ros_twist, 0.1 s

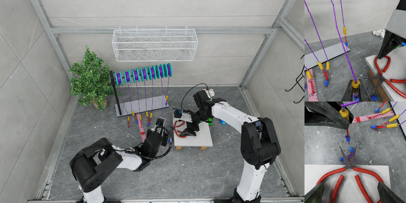R 356 -85 102, 0 62 -79, 100 -1 -1, 84. L 345 13 127, 89 -36 -26, -38 -93 -1, 10. Camera -120 71 895, 64 -1 -77, -1 -100 0

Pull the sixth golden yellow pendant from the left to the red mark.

right_twist: {linear: {x: 0.000, y: 0.000, z: 0.000}, angular: {x: 0.00, y: 0.00, z: 0.00}}
right_gripper: {position: 0.084}
left_twist: {linear: {x: 0.000, y: -0.052, z: 0.000}, angular: {x: 0.01, y: 0.01, z: -0.02}}
left_gripper: {position: 0.007}
